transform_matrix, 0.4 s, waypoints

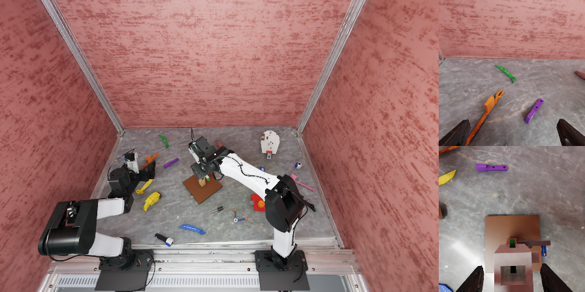R 334 22 173, 39 33 -86, 63 -77 -1, 54. L 385 298 142, 96 -13 -24, -11 -99 9, 90. Camera -124 -60 889, 64 0 -77, 0 -100 0
right matrix: 0.668 0.634 0.391 0.334 0.541 -0.773 0.331 0.022 0.512 -0.010 -0.859 0.173; gripper: 0.054
left matrix: 0.253 -0.112 0.961 0.385 0.061 -0.989 -0.132 0.298 0.965 0.092 -0.244 0.142; gripper: 0.090

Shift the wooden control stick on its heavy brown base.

right matrix: 0.679 0.630 0.376 0.334 0.545 -0.776 0.317 0.018 0.492 -0.010 -0.871 0.163
left matrix: 0.253 -0.112 0.961 0.385 0.061 -0.989 -0.132 0.298 0.966 0.092 -0.243 0.142
